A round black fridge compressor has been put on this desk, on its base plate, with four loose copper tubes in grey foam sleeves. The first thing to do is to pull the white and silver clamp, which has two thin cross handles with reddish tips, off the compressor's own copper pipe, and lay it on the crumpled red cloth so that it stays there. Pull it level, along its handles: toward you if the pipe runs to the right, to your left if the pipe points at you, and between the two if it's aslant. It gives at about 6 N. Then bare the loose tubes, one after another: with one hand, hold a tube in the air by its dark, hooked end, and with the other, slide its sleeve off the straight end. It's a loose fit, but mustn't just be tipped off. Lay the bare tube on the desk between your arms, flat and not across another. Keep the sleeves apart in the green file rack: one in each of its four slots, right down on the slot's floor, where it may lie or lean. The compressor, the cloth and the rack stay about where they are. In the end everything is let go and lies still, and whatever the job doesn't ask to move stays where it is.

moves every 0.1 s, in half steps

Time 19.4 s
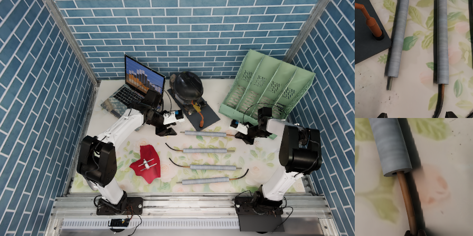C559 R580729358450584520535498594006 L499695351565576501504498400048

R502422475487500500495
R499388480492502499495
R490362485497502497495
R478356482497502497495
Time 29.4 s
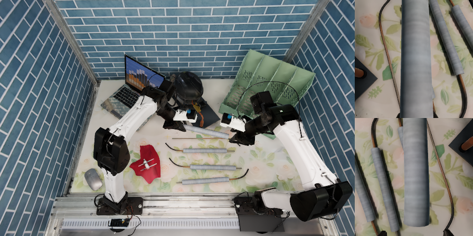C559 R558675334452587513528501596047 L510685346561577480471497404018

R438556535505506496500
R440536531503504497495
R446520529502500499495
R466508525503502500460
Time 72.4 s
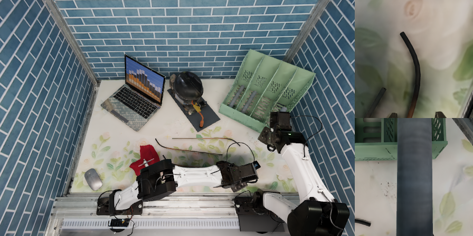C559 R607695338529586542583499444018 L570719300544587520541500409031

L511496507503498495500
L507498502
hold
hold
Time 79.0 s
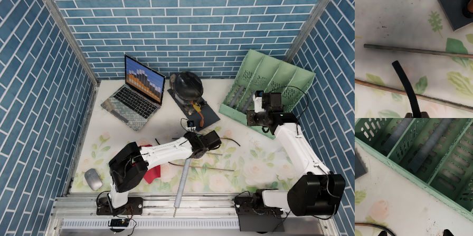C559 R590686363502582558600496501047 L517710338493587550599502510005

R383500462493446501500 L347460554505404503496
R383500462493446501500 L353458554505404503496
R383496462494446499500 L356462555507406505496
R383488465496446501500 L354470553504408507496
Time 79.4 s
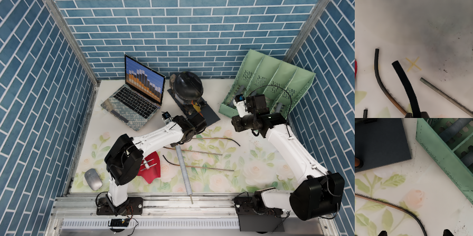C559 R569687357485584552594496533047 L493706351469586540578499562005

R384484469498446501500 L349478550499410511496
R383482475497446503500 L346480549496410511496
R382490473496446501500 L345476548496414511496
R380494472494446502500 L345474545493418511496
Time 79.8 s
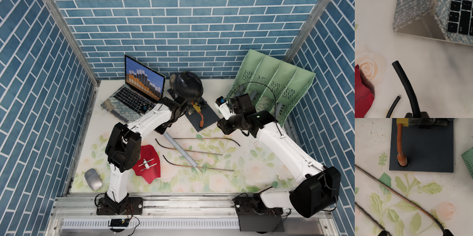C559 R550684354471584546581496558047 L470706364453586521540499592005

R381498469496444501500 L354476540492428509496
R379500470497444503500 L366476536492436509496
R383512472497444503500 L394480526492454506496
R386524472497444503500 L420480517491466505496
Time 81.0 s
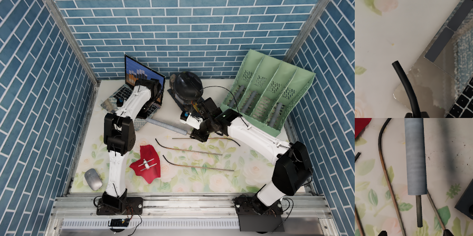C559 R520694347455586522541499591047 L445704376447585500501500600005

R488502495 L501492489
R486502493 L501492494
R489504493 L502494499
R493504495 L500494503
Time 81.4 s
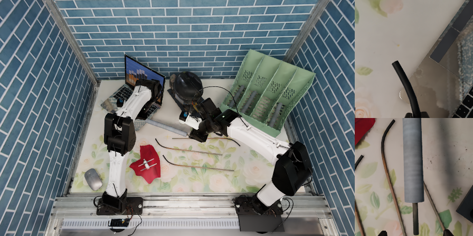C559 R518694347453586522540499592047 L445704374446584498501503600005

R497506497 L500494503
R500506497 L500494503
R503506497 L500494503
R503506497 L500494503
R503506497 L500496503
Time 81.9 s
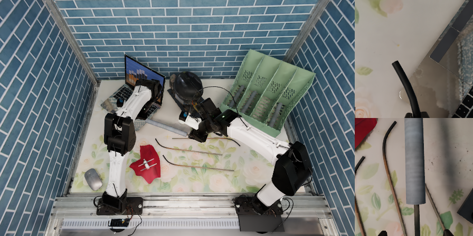C559 R518694347452585521540499592047 L445704374446584498501503600005

R502506499 L500496503
L500496503
L500496503
L500496503
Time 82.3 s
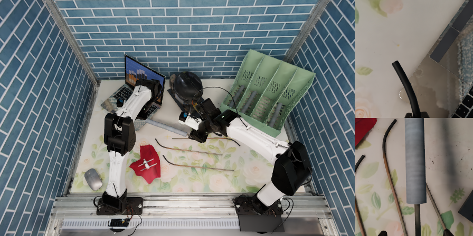C559 R518694347453586521540500592047 L445704374446584498501503600005

L500496503
L500496503
hold
hold
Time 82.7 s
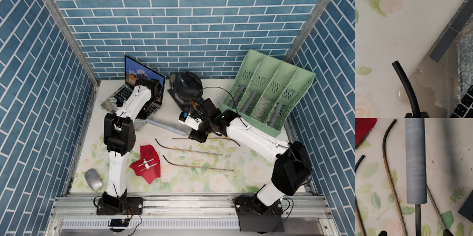C559 R518694347453586521540500592047 L445704374446584499501502600005

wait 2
R485514513503500503500
R468528524505500506500
R453556531
R446574532503500503500
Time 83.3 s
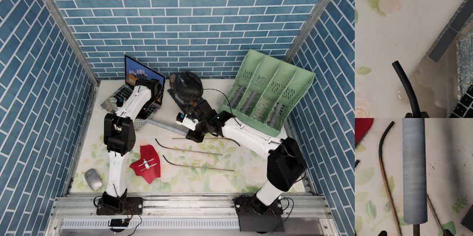C559 R514701349452585520539500592047 L445704374446584499501502600005

R448560528501500502500
R451538525500502500500
R454506525504502502495
R452482532507502505495
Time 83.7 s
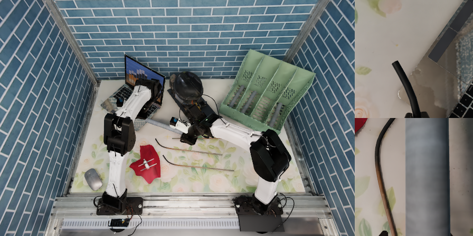C559 R507711350454587516538503593044 L445703374446584499501502600005

R465474529509502505460
R481478524508504504460
R492486515504504502478
R492488512504502502484
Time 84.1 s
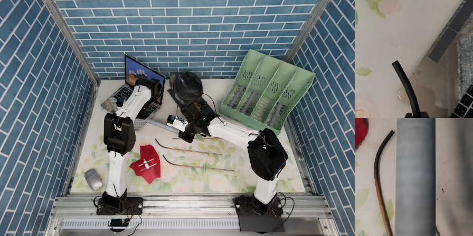C559 R505709352453586518538501592017 L445703374446584499502502600005

R495488512504502502484
R493486514504502502484
R517488502504500502490
R541490490504498502490
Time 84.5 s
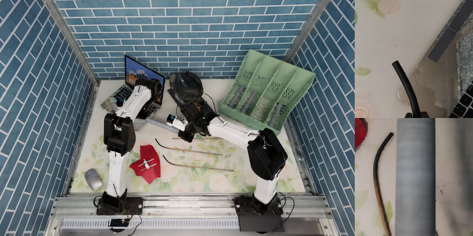C559 R505709352452586519538501592017 L445703375446584499502502600005

R574492473
R596486459
R605484452
R604486453503494503490
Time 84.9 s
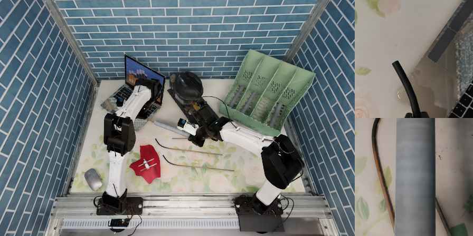C559 R519710347453586519539501592017 L445703375446584500502502600005

R601490453503492503490
R598490452503492503490
R600490448501492502490
R597492445500490503490
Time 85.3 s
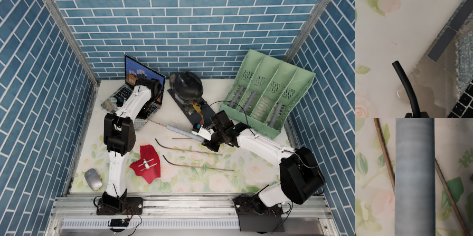C559 R533709341454586519539500592017 L446703375447585500501501600005

R598492442500490503490
R596494441498490504490
R595496437498488504490
R591496435498486504490
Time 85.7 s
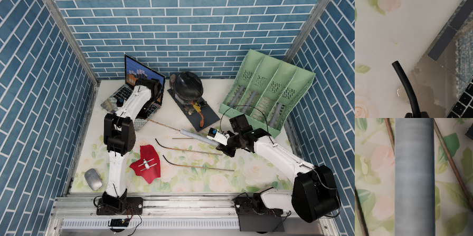C559 R552709334454587519539500592017 L446704375447585499501501600005

R589498432499486506490
R586498429498484507490
R588496430495490507490
R587492433494496508490
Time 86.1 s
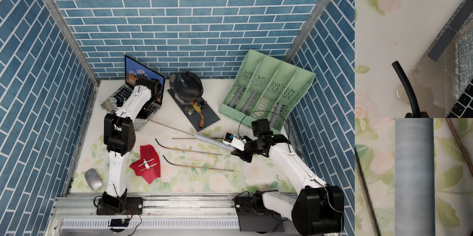C559 R569708329455587521540499592017 L445703375447585500501501600005

R579478458494528508490 L525504492500514500496
R569468474492558506490 L553508485503526497496
R544458497492580506490 L596510462505548496496
R533454514494596505490 L628506451506564495496
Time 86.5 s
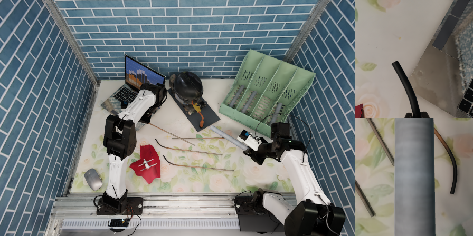C559 R580703328461586533565500576017 L452705369445583506516504599005

R530454527495604504490 L645504443508576494496
R532450536500608503490 L649506442506582492496
R537456545504610502490 L643512441505586493496
R542460551506612501490 L642514442503590495496
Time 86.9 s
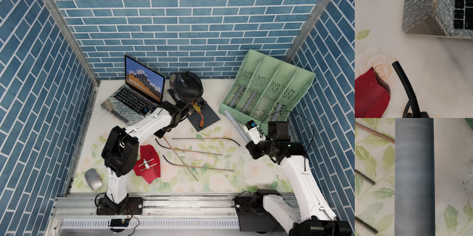C559 R582697332480587546592500539017 L475705355454584529557503582005

R544474557507612502490 L640514446503592495496
R547482560508612501490 L640512446502592493496
R547490557508610501490 L637510446504594492496
R547492554509608498490 L636510445502594493496
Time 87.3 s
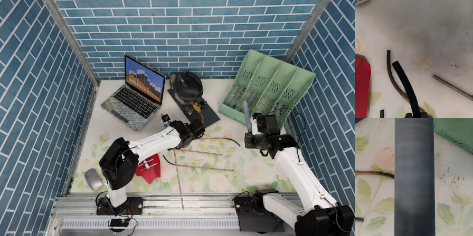C559 R585696339504588548600500492017 L494706344472584547589504545005

R545488554510600497490 L638510440501596492496
R541488552510594497490 L642510439500596490496
R531488544507570496490 L643512434498598491496
R524490532505550496490 L644510430497600490496
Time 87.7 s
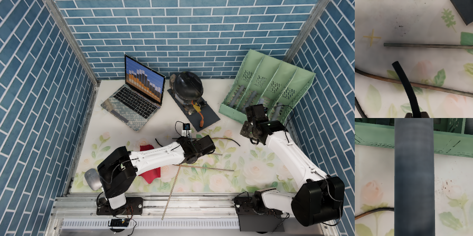C559 R588697348522587543589500454017 L512708333496585553600506498005

R519490513503530495490 L648510424497600490496
R517492499503518495490 L651508422497600490496
R515492493501512494490 L654508416497600490496
R515492490501508494490 L656512410495602491496
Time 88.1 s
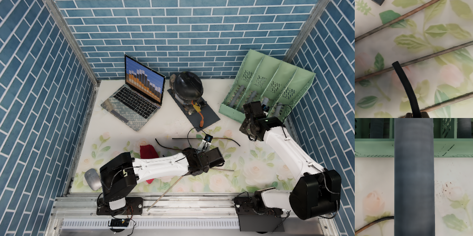C559 R588696350525587542584501446017 L530708320520586547588506452005

R514492491501506494490 L664516406494600492496
R512494493499504493490 L670518404492598491496
R511494494501502494490 L674514406493590488496
R507494496 L671514405494584487496
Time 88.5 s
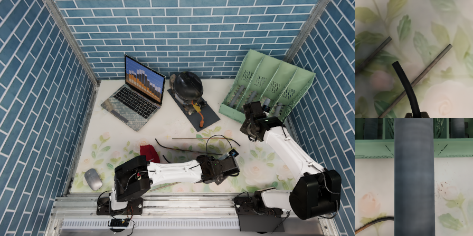C559 R590696349528587541583499445017 L550711307536587532558505419005

R504494499 L654532419496566483496
R502494499 L633552432495552481496
R502494499 L589576457494532484496
R500496500 L561588476494518484496
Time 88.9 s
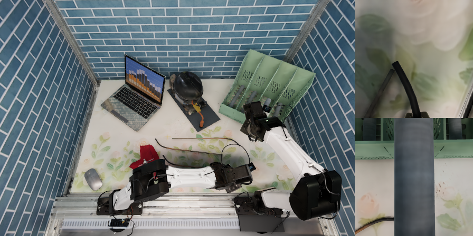C559 R590696349529586541583499445017 L564720299544587522538504408005

L540578485494510487496
L526572484492506491496
L527550485492506491496
L527532485494506489496
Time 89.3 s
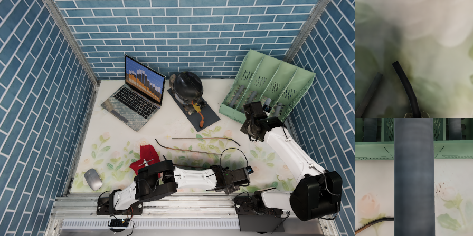C559 R590695349529586542583499445016 L564728299543588521537504407005

L527520485494506489496
L525518487494506489496
L524518485492506491496
L524518485492504491496
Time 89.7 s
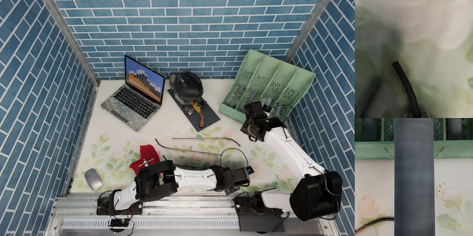C559 R590695349529586542583499445016 L566728299545587521537503407005

L521518488494504492496
L515512490496502493496
L511504494
L506500495
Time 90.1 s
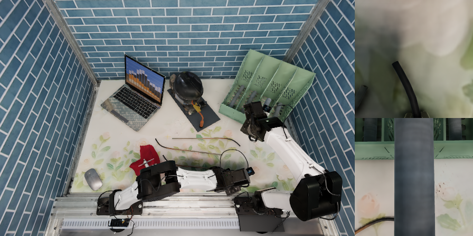C559 R590695349529586542583499445016 L568730298548586519536500407005

hold
hold
hold
hold
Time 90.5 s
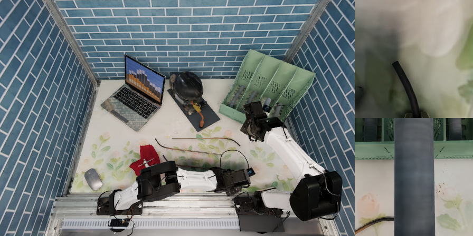C559 R590695349529586542583499445016 L568730297549586518535500406005

hold
hold
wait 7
R511504522497496503490 L498500501501500502522
R521506545494492505490 L498500501501500502522
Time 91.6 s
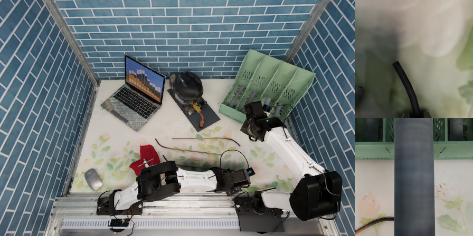C559 R591696350528587541584499445016 L568730297548586518535500406018

R541510575489492506490 L498500501501500502516
R550508598491492508490
R555506607492494509490 L487476497499502506500
R557508606490494510490 L476452494499502508500
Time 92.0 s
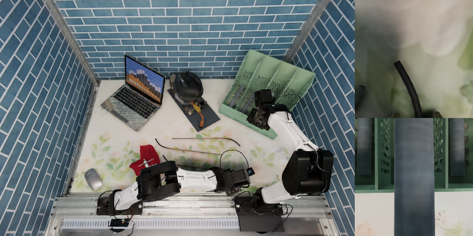C559 R601698364526590536583498445016 L567730297547586518536500407026

R552516597488494510490 L449412495498502507508
R546526584486494511490 L428372500498504504508
R533548558480496514490 L410350507499504496516
R524562542477496516490 L401350515500504490511
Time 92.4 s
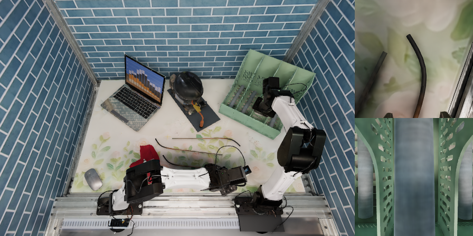C559 R609702379521592532583500445016 L557715296545588518535501406041

R510574518471498519490 L409388521501502492511
R498578501470498520490 L425420523501500494506
R496574493471498519490 L459454513
R496568493474500516490 L478474505
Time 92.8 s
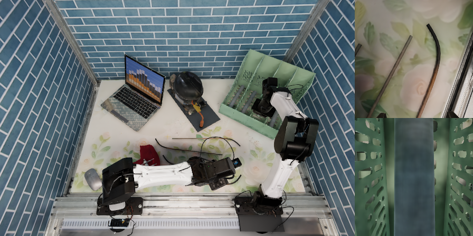C559 R611713381514597520584499445016 L547704299547586519536501407050

R498546494483500511490 L488482502
R498526494488500507490 L494480502
R496510493494500505490 L497478503
R498506494494500505490 L500478503
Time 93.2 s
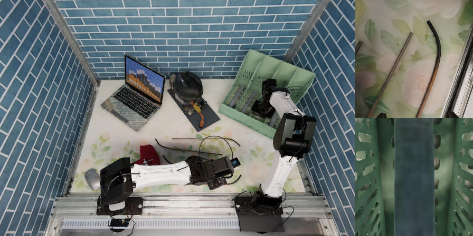C559 R611717381512598516583499445016 L546703299547586518535501406050

R498508494495500504490 L501486502
R498508494495500504490 L503496500
R499508496
R499508496
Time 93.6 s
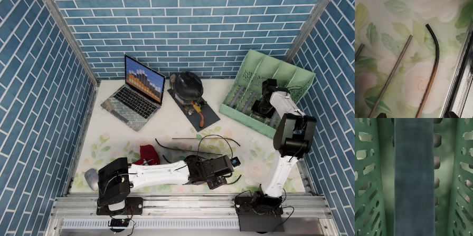C559 R611716381511598516583500445016 L546702299548586518535500406050

R499508496
R499508496
R499508496
R499506496
